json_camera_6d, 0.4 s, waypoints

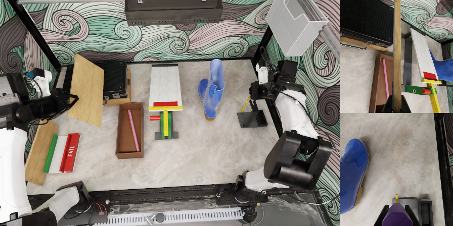R 351 -97 837, -7 -15 99, 100 -6 6, 20. L -318 -46 667, 37 -27 89, 80 -39 -45, 8. Camera 853, -1 -52 -85
{"right": {"position": [0.351, -0.097, 0.837], "rotation": [-0.047, -0.987, -0.154, 0.997, -0.056, 0.060], "gripper": 0.020}, "left": {"position": [-0.318, -0.046, 0.667], "rotation": [-0.469, -0.880, -0.077, 0.804, -0.389, -0.450], "gripper": 0.008}}

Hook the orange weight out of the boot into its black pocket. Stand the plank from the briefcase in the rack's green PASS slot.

{"right": {"position": [0.345, -0.122, 0.826], "rotation": [-0.047, -0.975, -0.215, 0.998, -0.056, 0.038], "gripper": 0.000}, "left": {"position": [-0.355, 0.001, 0.661], "rotation": [-0.312, -0.936, -0.163, 0.922, -0.258, -0.289], "gripper": 0.000}}
